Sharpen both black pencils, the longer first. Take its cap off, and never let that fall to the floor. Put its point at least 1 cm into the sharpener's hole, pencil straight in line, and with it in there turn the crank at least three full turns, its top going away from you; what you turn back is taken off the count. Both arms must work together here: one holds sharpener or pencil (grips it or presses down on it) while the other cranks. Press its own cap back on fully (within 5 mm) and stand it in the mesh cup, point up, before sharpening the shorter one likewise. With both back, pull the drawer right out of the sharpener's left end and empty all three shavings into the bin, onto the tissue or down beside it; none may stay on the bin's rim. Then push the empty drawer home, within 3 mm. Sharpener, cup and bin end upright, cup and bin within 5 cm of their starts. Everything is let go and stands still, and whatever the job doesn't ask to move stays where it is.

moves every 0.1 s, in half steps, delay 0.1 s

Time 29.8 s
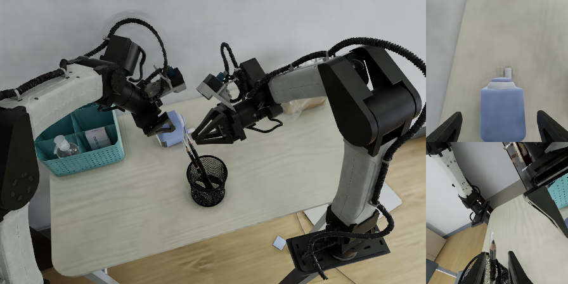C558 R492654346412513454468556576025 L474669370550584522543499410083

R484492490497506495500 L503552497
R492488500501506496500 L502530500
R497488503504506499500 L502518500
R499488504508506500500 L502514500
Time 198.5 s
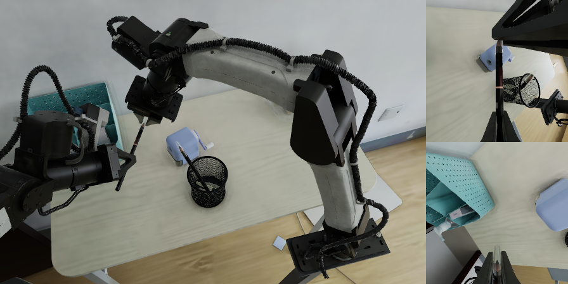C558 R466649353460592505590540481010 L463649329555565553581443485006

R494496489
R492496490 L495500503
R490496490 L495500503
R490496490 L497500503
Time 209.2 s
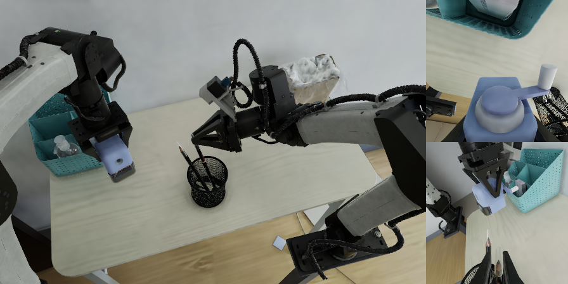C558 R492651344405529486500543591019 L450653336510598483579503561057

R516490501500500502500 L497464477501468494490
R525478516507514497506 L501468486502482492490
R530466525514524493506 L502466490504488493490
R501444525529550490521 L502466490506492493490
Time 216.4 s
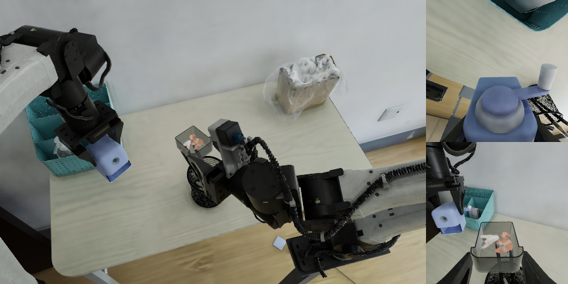C558 R503635335435519573576508565055 L449648332516598485567501575057

R621520583507496487490
R609514576506490489490
R603508575510488490490
R598500576514488493490
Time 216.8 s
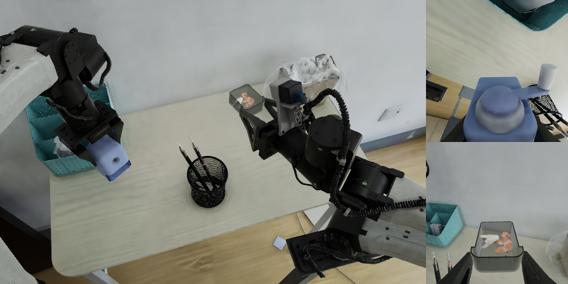C558 R526629353445512583584506554055 L449648332516598485567501575057

R593504583516490493490
R582494593519492496490
R570504603517494497490
R565500606519498498490
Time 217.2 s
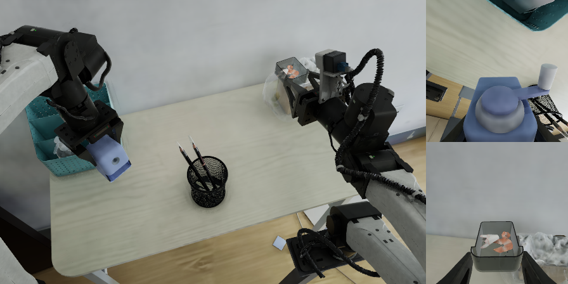C558 R550633373458514590591503542055 L449648332516598485567501575057

R546488581518498500490
R534470562520498500490
R513444534525496499490
R503450515521496498504
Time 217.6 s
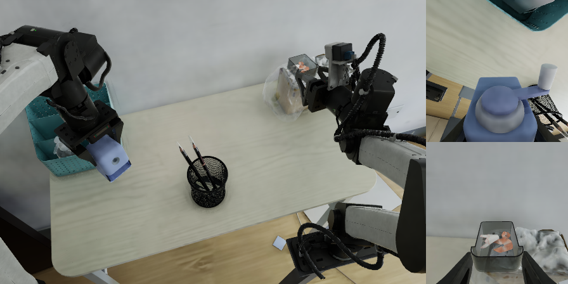C558 R559641387460518590592505539055 L449648332516598485567501575057

R496460501516496499490
R496468499513496499493
R496474499510496500493
R496476499510498500493
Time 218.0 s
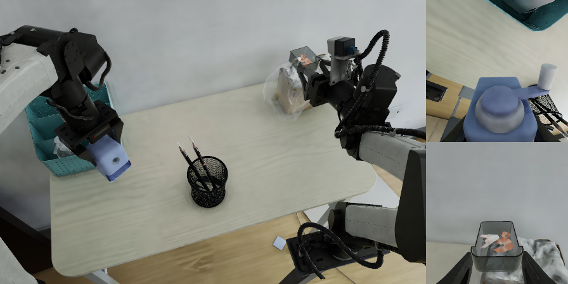C558 R559639389460514590591503540055 L449648332516598485567501575057

R498478500508498500490
R500482500506500499490
R500488498
R500490498
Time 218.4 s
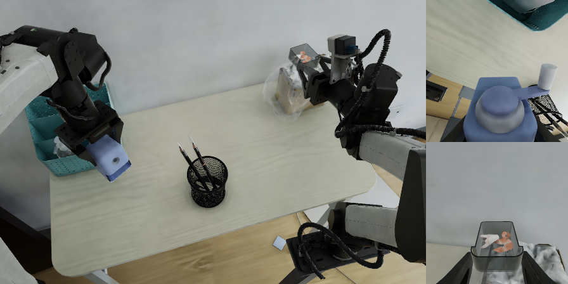C558 R558637389459512590591502541055 L449648332516598485567501575057

R500494498
R500496498
hold
hold
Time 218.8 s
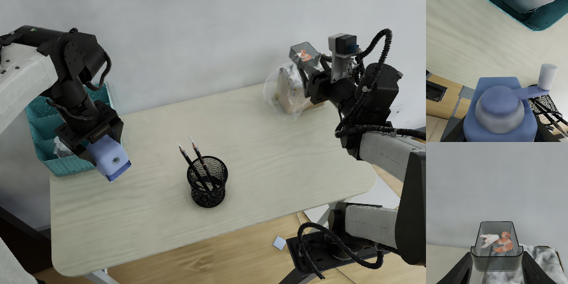C558 R558636389459511590591502541055 L449648332516598485567501575057

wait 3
R500502502494500511490
R497502503489500524490
R496504507476498554490
R496506509465498578490
R496510511454496603504
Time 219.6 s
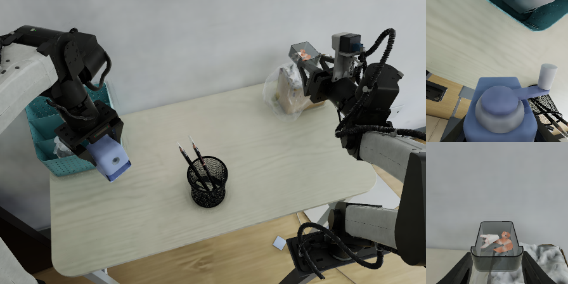C558 R558635389458510590590515541055 L449648332516598485567501575057

R496514509444494619500
R500512508440494628490
R503510507439494632490
R507506506442494631490
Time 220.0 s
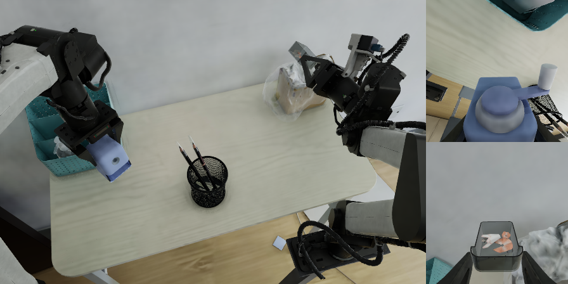C558 R559637390454508588568567530055 L449648332516598485567501575057

R509506506442494627504
R509508506447494615500
R509510504449494606490
R509514504454494592490
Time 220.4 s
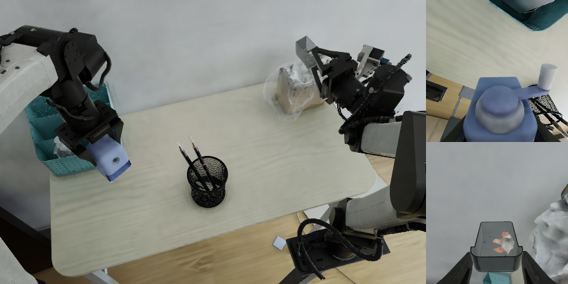C558 R561636392451502587518598508055 L449648332516598485567501575057

R510514502458496581490
R509516504462496572504
R509518504465496566500
R507522504468498555490
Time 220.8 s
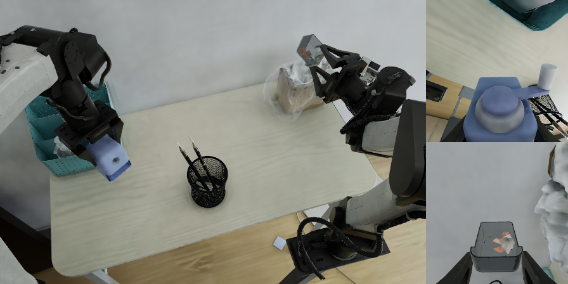C558 R563636392451498587481598492055 L449648332516598485567501575057

R505524503472498543490
R502522500479498530490
R502524500486498519490
R502526500487498512490
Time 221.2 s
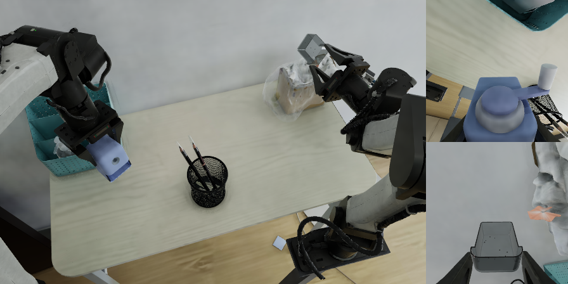C558 R564636393451496587464592484055 L449648332516598485567501575057

R500526500488500508490
R500526500488500508490
R500528500489500506490
R500526500491500506490
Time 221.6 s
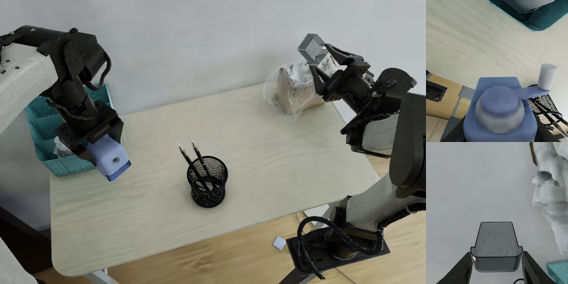C558 R564636393451496587461591482055 L449648332516598485567501575057

R500522500491500504490
R498514498
R498510498
R498508498
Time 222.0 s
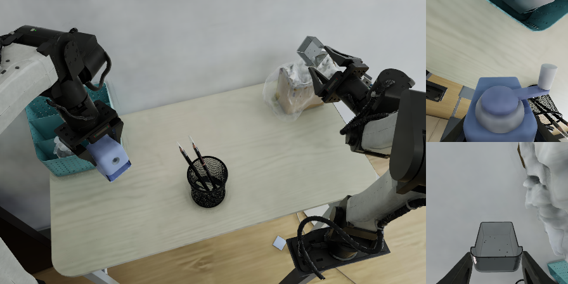C558 R564638393451498587460589480055 L449648332516598485567501575057

R498508498
R498508498
R498508498
R500506498
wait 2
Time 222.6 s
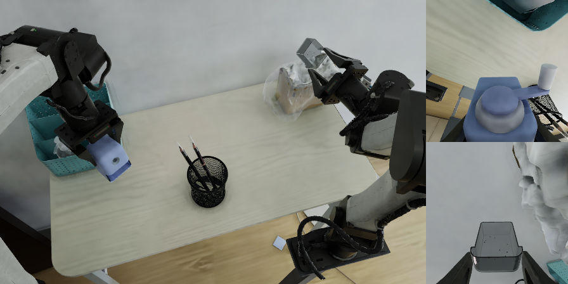C558 R564639393451498587460589479055 L449648332516598485567501575057

hold
R489508483497498493490
R480516467496494489490
R458516428500490471490
R440506399507486457490
R417502380521482441504
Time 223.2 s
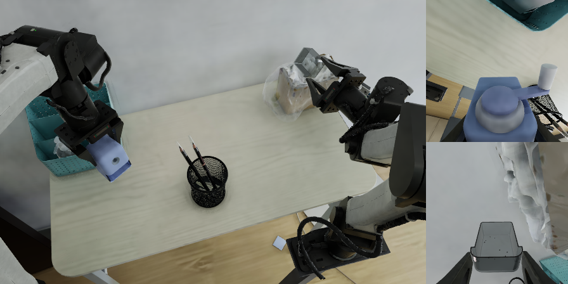C558 R561641386450503586465591476055 L449648332516598485567501575057

R409512378525484430490
R407534390531488423493
R411544401536494416493
R412544414543500413493
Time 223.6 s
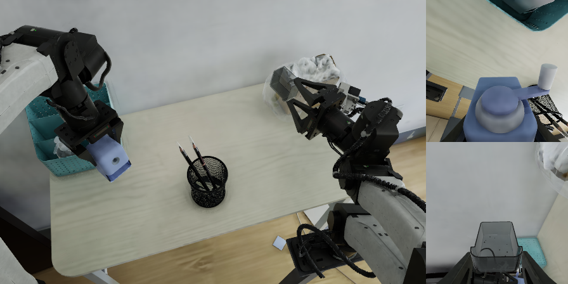C558 R543636364437501578497600497055 L449648332516598485567501575057

R417538421550504410490
R416526423558506412490
R417518427561508415490
R411508426566506422504
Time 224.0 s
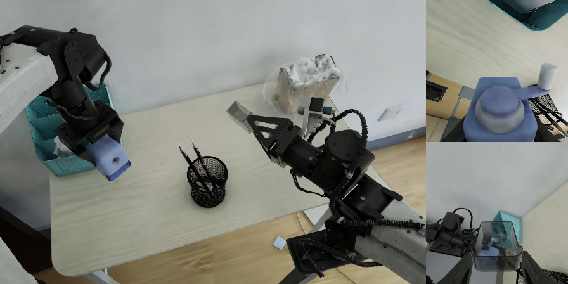C558 R520639343424504565530591529055 L449648332516598485567501575057

R407492429568504429500
R392466432576498442490
R375438433578490461490
R363444442578482472490
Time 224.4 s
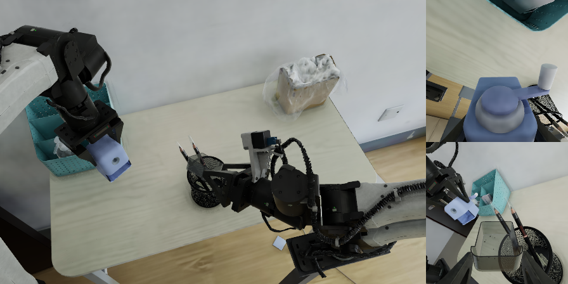C558 R501651324420525555558555560055 L449648332516598485567501575057

R356460445577478473490
R373464463568478480490
R385464475558480486490
R415458498539488498490
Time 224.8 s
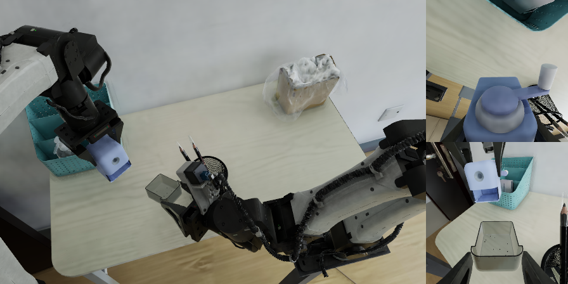C558 R481656315419529550556515582055 L449648332516598485567501575057

R432464510523494505490
R454466515512498509490
R464466517508500510490
R471464510506500511490
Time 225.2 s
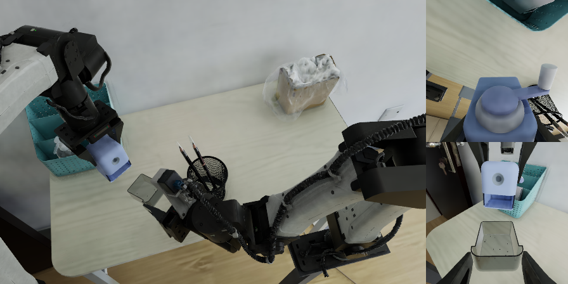C558 R473657316418527550553502585055 L449648332516598485567501575057

R474464505503498513490
R477464501503498513490
R477464501501500513490
R479466502501500513490
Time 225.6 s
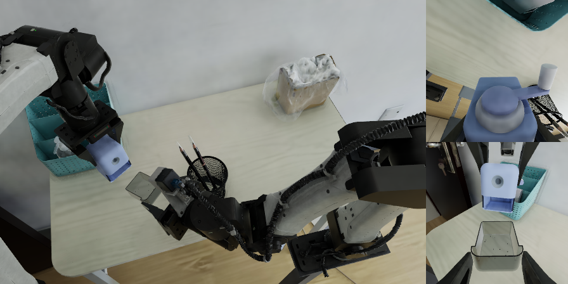C558 R472657316418526550552501585055 L449648332516598485567501575057

R479466502502500511490
R483470503502500511490
R489480502501500506490
R496492501
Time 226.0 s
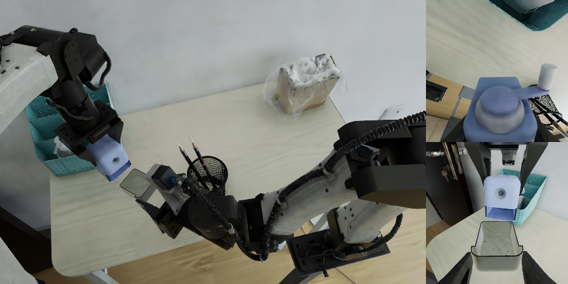C558 R470653317417523551552502585055 L449648332516598485567501575057

hold
hold
hold
R497502503498496498490
R492504507499490496490
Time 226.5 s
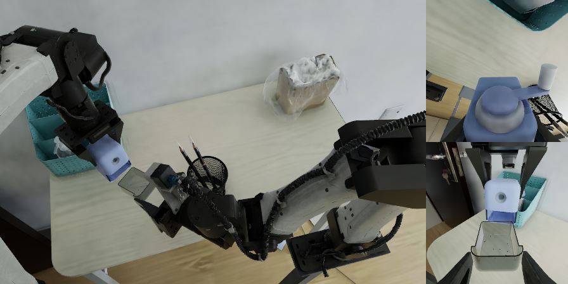C558 R470653317416522550552503585055 L449648332516598485567501575057

R487504514499494496490
R483506513499498496490
R484506507
R491512504
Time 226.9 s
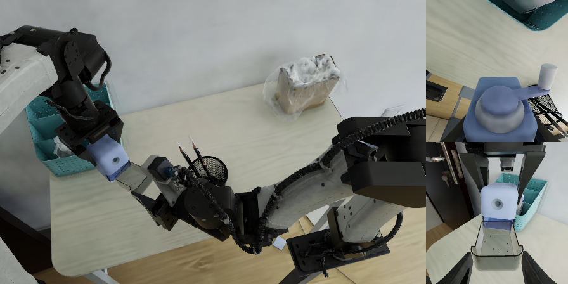C558 R467651319416521550552504586055 L449648332516598485567501575057

R497506503501500496490
R500500502
R500498502500502498490
R500494502
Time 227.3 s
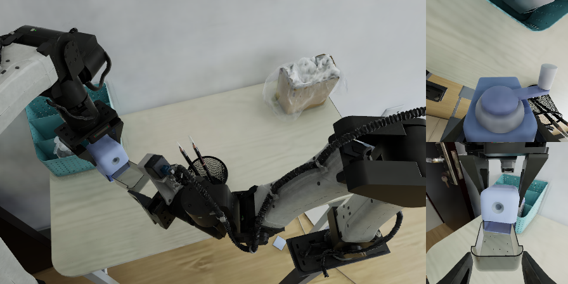C558 R466651320416521550552504586055 L449648332516598485567501575057

R500494500
R500496500
R500496500
R500496500
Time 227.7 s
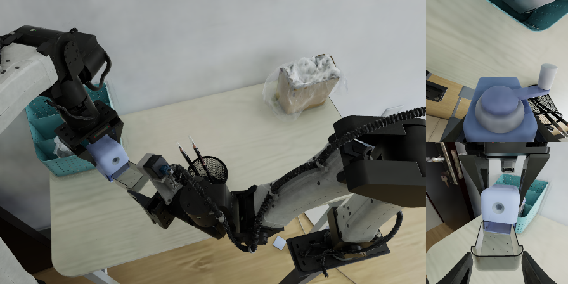C558 R466651320416522550552503586055 L449648332516598485567501575057

R500496500
R500496500
R500496500
R502496500
R502496500
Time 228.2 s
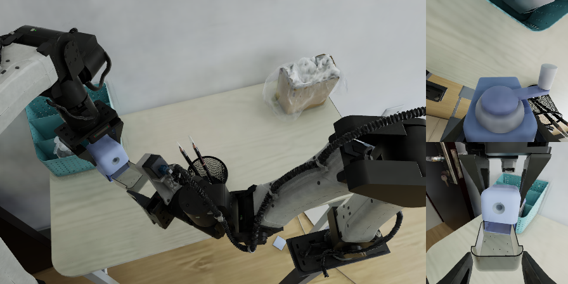C558 R466651320416522550552503586055 L449648332516598485567501575057

R502496500
R502496500
R502496498
R504496501
R502494500501498506490
R500490502502496509490
R497492505502496509490
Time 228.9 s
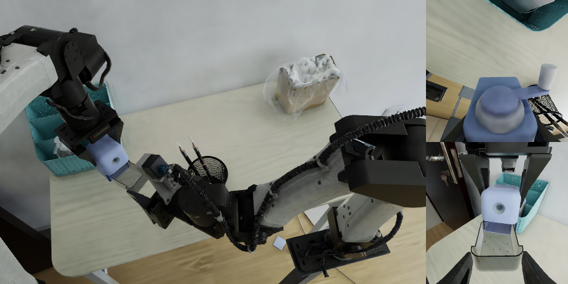C558 R466651320416522550552503586055 L449648332516598485567501575057

R494494507502498509490
R492496510503500507490
R489496512503502507490
R491496512503502507490
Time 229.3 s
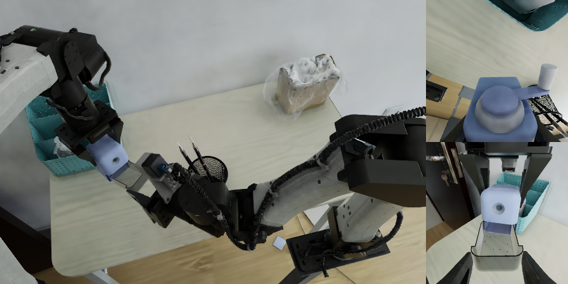C558 R466651320416523549551503586055 L449648332516598485567501575057

R496494509503500507490
R498496510503502507490
R501498513501504504490
R497502516502506502490
R492504519502510500490
R486502516502512500490
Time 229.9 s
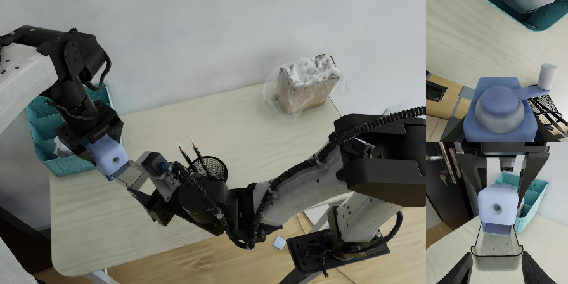C558 R466651321416523550552503586055 L449648332516598485567501575057

R483500515500512502490
R487500514500510502490
R492498510501508504490
R494498509501508504490
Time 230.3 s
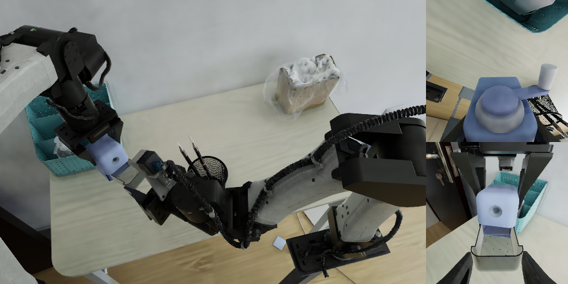C558 R464652322418524551553502585055 L449648333515598485567501575057

R494498509501508504490
R494498509501508504490
R494498511501508504490
R496498509501506504490 L503500497
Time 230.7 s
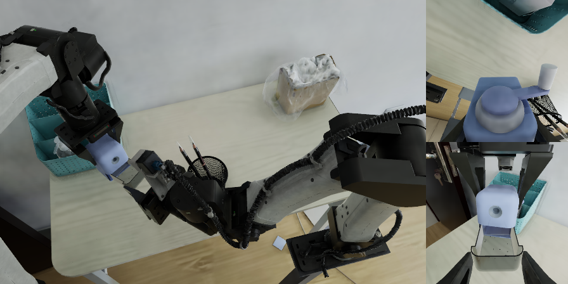C558 R464652323419524553555502584055 L449648333515598486567500575057

R499496506501504504490 L503500495
R499496504 L504500493
R500496502 L504500493
R500496502 L504500493
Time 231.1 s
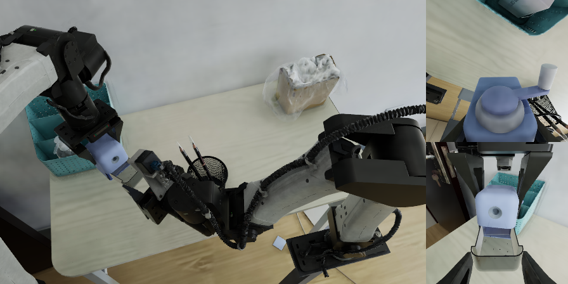C558 R463652323419523554556502583055 L449648333515598487567500575057

R500496502 L502500492
R500496500 L499500494
R500496500 L497500493
L499500496
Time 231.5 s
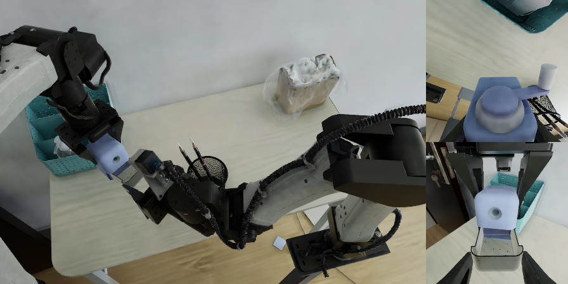C558 R463652323419523554556502583055 L449648333516598486567500575057

L499500494
L499500496
L497500495
L497500495
L499500496
L499500496
L499500496
R501502506501506496490 L499500496
R502508511502514492490
R494506511502520490490
R487504514501526486504
R478502518500520490490
R473502521501514494493
